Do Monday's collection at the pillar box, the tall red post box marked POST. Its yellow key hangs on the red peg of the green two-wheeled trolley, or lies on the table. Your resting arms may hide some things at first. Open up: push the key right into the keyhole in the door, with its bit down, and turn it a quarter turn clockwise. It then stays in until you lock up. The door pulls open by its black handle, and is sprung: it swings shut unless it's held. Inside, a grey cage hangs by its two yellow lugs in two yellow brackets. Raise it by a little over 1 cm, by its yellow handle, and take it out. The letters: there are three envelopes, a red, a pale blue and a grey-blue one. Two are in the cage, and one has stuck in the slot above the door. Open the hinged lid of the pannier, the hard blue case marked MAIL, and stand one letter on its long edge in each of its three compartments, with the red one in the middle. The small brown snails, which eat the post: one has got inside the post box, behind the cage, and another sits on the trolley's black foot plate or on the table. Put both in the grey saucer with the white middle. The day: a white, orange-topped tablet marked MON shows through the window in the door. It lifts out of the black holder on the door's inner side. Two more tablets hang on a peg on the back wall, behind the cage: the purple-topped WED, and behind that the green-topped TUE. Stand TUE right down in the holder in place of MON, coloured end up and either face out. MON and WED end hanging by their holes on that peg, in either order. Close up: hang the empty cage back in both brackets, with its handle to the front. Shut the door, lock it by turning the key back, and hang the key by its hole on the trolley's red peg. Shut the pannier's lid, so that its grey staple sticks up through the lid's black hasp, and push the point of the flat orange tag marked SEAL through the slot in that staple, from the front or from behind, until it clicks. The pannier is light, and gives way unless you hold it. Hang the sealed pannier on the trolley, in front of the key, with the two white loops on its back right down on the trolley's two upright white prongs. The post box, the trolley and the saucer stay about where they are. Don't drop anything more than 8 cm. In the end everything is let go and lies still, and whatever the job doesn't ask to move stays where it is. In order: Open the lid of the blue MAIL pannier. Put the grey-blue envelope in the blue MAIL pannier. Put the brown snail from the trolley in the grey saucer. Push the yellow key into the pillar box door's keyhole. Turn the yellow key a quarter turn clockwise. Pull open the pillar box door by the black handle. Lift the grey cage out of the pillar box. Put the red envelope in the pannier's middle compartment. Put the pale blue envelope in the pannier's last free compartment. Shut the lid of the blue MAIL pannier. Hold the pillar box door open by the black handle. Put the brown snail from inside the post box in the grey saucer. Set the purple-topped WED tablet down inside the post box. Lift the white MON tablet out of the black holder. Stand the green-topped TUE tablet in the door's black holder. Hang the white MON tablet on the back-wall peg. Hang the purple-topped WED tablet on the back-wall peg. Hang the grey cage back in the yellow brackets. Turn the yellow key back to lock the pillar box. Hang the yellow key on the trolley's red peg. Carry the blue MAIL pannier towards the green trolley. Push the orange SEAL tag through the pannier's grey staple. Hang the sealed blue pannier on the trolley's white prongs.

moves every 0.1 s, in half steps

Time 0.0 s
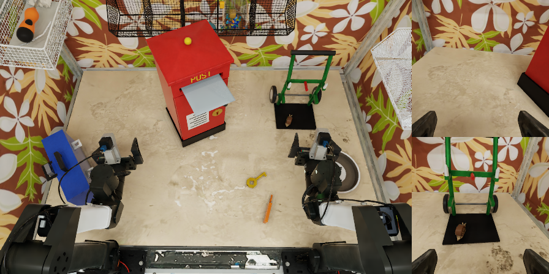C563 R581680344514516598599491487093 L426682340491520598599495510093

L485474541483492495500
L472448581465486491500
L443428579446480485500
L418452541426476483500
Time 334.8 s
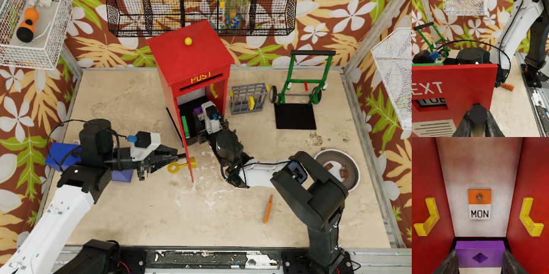C563 R490671363456503590590500544046 L479646313596521519519500402016

R476458536515502505500
R485470533511502504500
R491478529508502501500
R492486525
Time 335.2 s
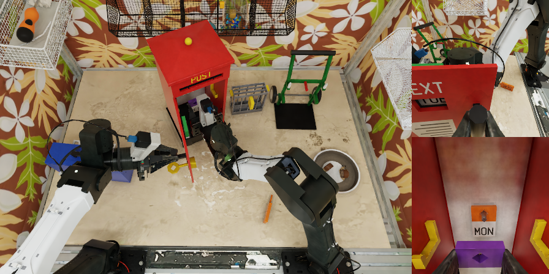C563 R486667368456497590590500544046 L479646313596521519519500402016

R495490522
R498494520
R496494520
R496494520
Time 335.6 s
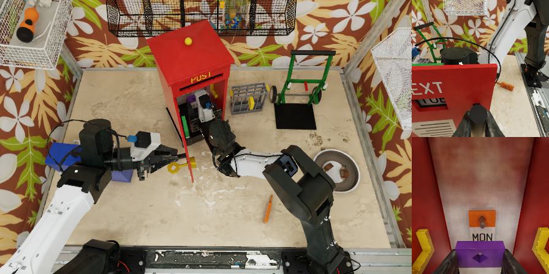C563 R486666371457497590590500543046 L479646313596521519519500402016

R496494518
R498496512
R500498506
R499496504
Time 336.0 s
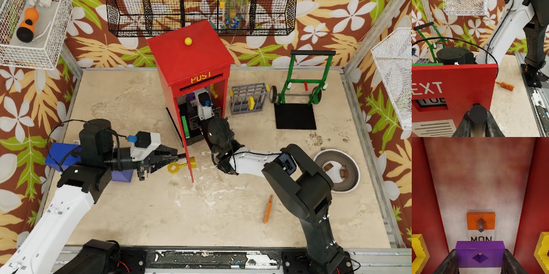C563 R485667372457497590590500543046 L479646313596521519519500402016

R499494502
R499494502
R499494502
R499494502
R499494502
R499494502
R501494503
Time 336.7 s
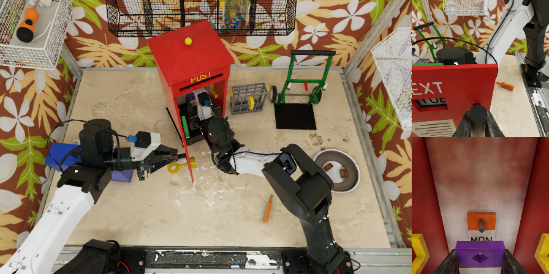C563 R485666372457497590590499543046 L479646313596521519519500402016

R501496503
hold
hold
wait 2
R498496506
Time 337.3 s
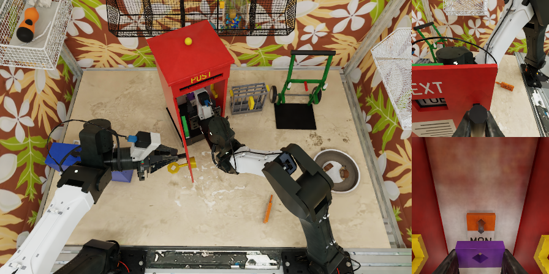C563 R485666373457497590590498543046 L479646313596521519519500402016

R496494511
R496496511
R496500511
R496504513
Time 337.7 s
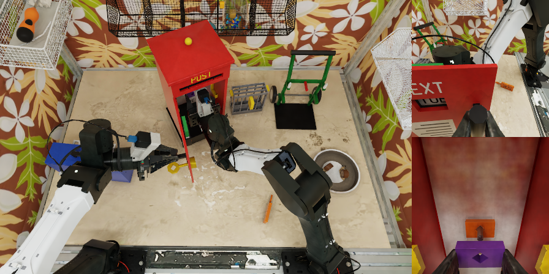C563 R485665375457495590590499543046 L479646313596521519519500402016

R494506511
R496506513
R494506513498500499500
R494506511
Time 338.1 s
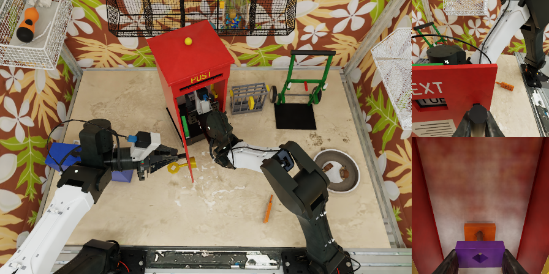C563 R484664377457495590590499543046 L479646313596521519519500402016

R498508506
R500506500
R500504500
R500504500
R500504500
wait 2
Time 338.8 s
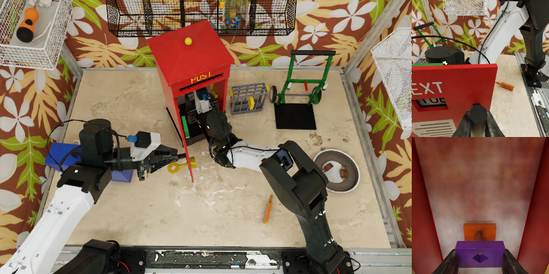C563 R484665377457495590590499543046 L479646313596521519519500402016

hold
hold
hold
hold
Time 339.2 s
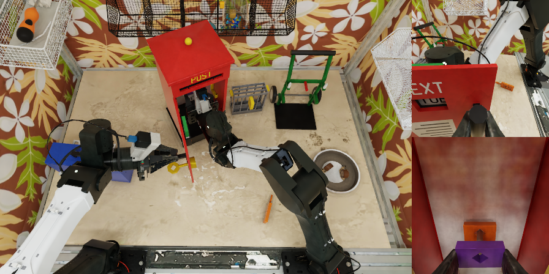C563 R483665377457496590590498543046 L479646313596521519519500402016

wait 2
R497498503
R496498507
R493498510
R493504515
R493508515
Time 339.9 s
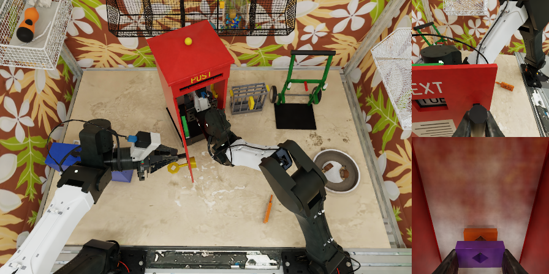C563 R483664379457495590590499543046 L479646313596521519519500402016

R493510515
R500500500500500500500
hold
R501500498
R501500496
R504500495
R504500493
R505500491
R504500493
R508504482
R513506473498500499500
R514506469
